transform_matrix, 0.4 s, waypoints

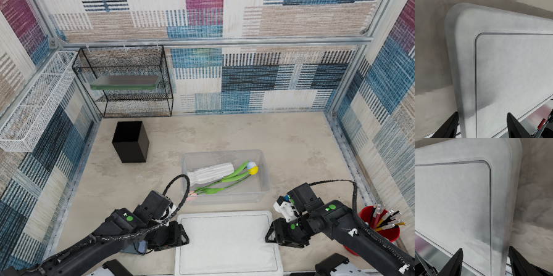R 116 -165 70, -2 51 -86, -3 -86 -51, 52. L 119 131 70, 0 -51 -86, 1 -86 51, 53. Camera -117 30 872, 63 0 -77, -2 -100 -2
right matrix: 0.999 -0.029 -0.017 0.116 -0.016 -0.861 0.509 -0.165 -0.030 -0.509 -0.861 0.070; gripper: 0.052
left matrix: 1.000 0.010 0.005 0.119 0.011 -0.861 -0.508 0.131 -0.001 0.508 -0.861 0.070; gripper: 0.053

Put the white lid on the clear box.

right matrix: 1.000 0.015 -0.014 0.134 0.020 -0.811 0.584 -0.148 -0.003 -0.584 -0.812 0.174
left matrix: 1.000 -0.024 0.000 0.134 -0.019 -0.802 -0.597 0.113 0.015 0.597 -0.802 0.177
